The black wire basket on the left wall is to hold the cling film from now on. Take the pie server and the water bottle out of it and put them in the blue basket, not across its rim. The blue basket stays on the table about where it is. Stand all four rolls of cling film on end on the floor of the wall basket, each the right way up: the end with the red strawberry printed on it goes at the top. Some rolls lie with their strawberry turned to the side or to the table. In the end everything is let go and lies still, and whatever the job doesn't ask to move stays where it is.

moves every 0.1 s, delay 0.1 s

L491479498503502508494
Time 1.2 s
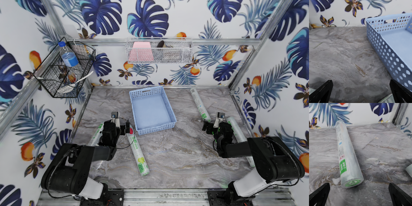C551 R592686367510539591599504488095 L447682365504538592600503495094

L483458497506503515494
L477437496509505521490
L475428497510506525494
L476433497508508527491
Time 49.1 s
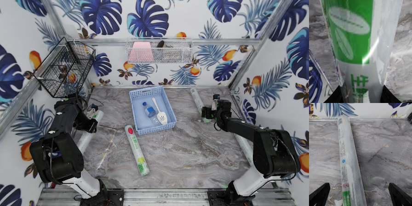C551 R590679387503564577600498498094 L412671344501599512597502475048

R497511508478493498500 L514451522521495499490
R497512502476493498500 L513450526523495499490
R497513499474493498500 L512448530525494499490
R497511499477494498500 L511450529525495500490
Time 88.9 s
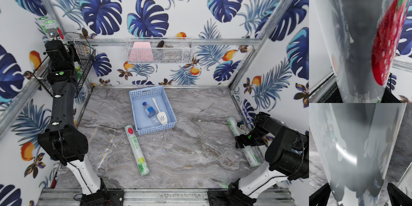C551 R634699330505600496599496513090 L391585408456500590590501544048

L497506495497498500529
L497507495497498499525
L498509495496498499500
L498511495495498499500
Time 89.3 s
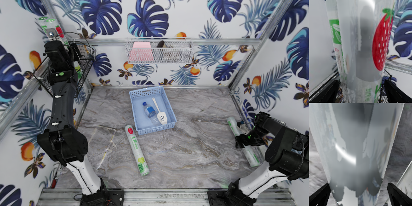C551 R634699330505600496599496513090 L391584408456498590590501544075

L498511496495498499500
L498509497496499499500
L499509499496499499500
L499508500497499499500
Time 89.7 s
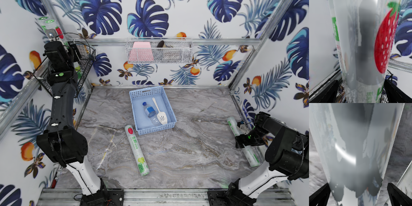C551 R634699330505600496599496513090 L391585406455500589589501545075

L500506501
L501503501
L501501501
hold
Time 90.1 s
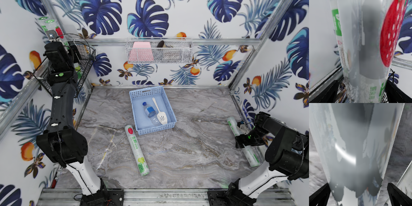C551 R634699330505600496599496513090 L390587406454503589589501546075

hold
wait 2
R500500500500500500460
R500500500500500500460
R500500500500500500460
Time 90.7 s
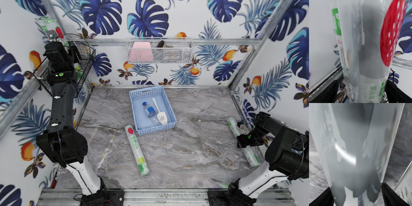C551 R634699330504600496599496513051 L390587406454503589589501546075

R500500500500500499460
R501500500500500499460
R501500500500500499460
R500500500500500500460
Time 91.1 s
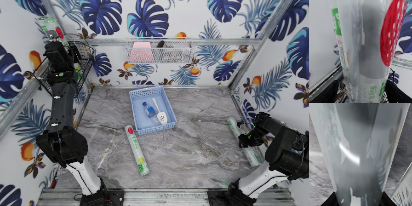C551 R634699330504600496599496513048 L390587406454503589589501546075

R497486503 L507497488
R494471506 L514494476
R491458509 L520490465
R492462508 L518482469503500501500
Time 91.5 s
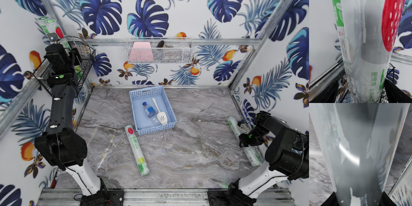C551 R634695331504600495599497513048 L392589401454506588589502546075

R485460506501499500490 L523480471504501501500
R479457503501499502490 L525488474
R475450505502498503490 L529497475
R480456505504499502490 L523498482
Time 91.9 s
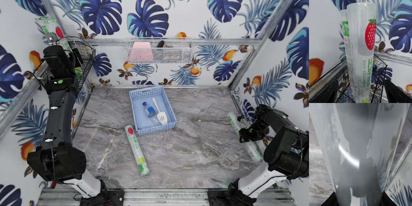C551 R630686335503600494599498516048 L401584392455503589589502545075

R473461504505498505490 L522499483500503498500
R465465502505496508490 L523504483499506496500
R457464505506494510490 L529510482498510495500
R464467505507495508490 L526508487498509495500
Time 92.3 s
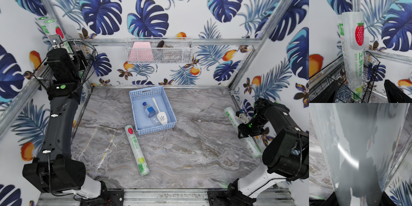C551 R623678337498600496598503520048 L408583386459503591591499541075

R463468506508495509490 L525509491498511495500
R460470505508495510490 L524512494498513494500
R454469507508494512490 L527519495496516493500
R460472506508495511490 L523516497497514494500
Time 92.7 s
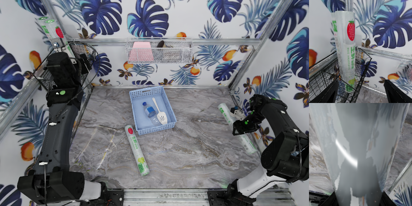C551 R612673339491600499596509527048 L414584382468505595595495532075

R460470506509495512490 L525512496498514494500
R459469506509495512490 L526512495498515493500
R452467508510493513490 L530514493497517493500
R459470506509494512490 L525511495498514494500
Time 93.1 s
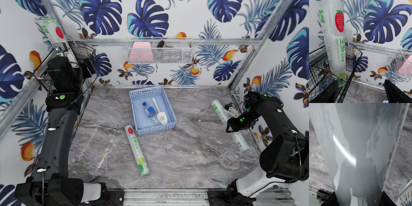C551 R602668341482598502593517534048 L420587380480507598597490520075

R459470505509494513490 L526512494498515494500
R458469505509494514490 L527513494498515493500
R452466507510493514490 L530515493497517493500
R457469506510494513490 L525510495498514494500
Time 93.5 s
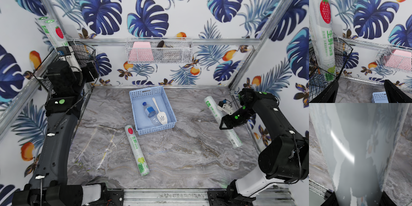C551 R591664344472596504588524541048 L426589378493509599598484508075

R457468506510494514490 L526510494498515494500
R457467506510494515490 L527512493498516493500
R452464508511493516490 L530514492498517493500
R458467506510494514490 L525510494498514494500
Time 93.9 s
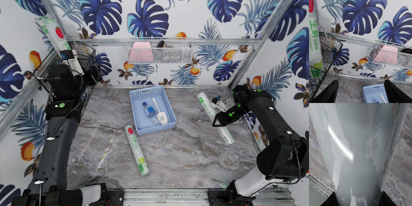C551 R580659346463593507583529548048 L433592376506511599597478496075

R457468506509494515490 L525507493499514494500
R456467507509494515490 L527507492500515494500
R450465509510492517490 L530509490500517493500
R457470507509493515490 L525506493500514494500
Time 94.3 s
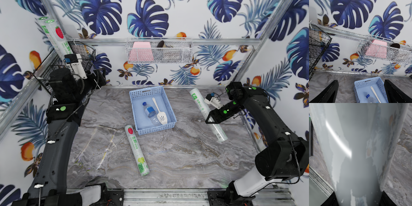C551 R569654347455589508577534555048 L439596373519513597595472485075

R457472508508493516490 L526504493501515494500
R456472510508493516490 L527503492501515494500
R450469513509492518490 L530506490501517493500
R457472511509493516490 L525503492501514494500
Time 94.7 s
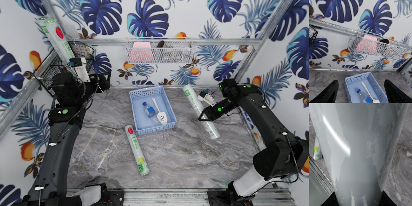C551 R558649349446584508569539561048 L445598371531512594590466474075

R456471511509493517490 L525503491501515494500
R455469511509492518490 L526503491502515494500
R449466513510491519490 L529505489501517493500
R456469511510492517490 L524503491501514495500
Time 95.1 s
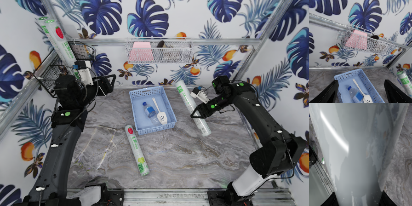C551 R547646351438578507561542567048 L452600369543510589584459464075

R456467510510492518490 L524502490502515494500
R454465510510491518490 L526503489502515494500
R449462512511490520490 L529506488501517493500
R456466510510491518490 L524502490501514495500
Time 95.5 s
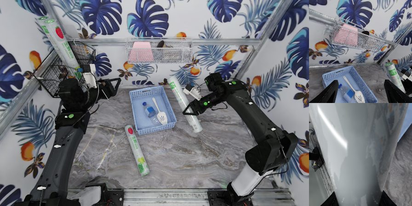C551 R536642354431572506553545572048 L458603367555508583576454454075

R456465508509491518490 L523501490502514494500
R455463509510491519490 L525502489502515494500
R449459510511489521490 L528506488501517493500
R457463507510490519490 L523503489501514495500
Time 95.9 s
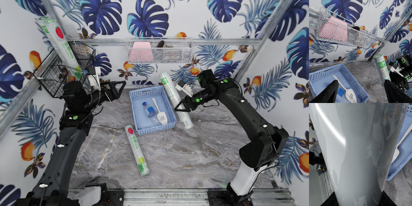C551 R525638356424565504544547577048 L464604364565505576567450445075

R457462506510490519490 L522503490501514495500
R458462506510490519490 L522504490501514494500
R457460506511490519490 L523507491500514494500
R460461504511490518490 L520508492500513495500
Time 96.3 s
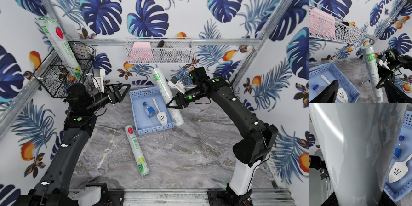C551 R514634359418557502534547581048 L470605361574500568557446438075

R469464502509491516490 L516506495500510496500
R479467501508493514490 L515507496500510496500
R486470500508495512490 L515508496499510496500
R489473498507495510490 L515509496499510497500
